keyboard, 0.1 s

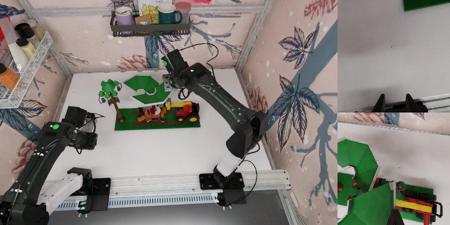R 17 600 560, -18 75 63, 97 4 23, 2. L -337 751 336, 3 97 26, 99 0 -14, 27. Camera 893, 0 83 55, 100 0 0

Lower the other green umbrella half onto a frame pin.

R> a14 f5 s11 k1 x2
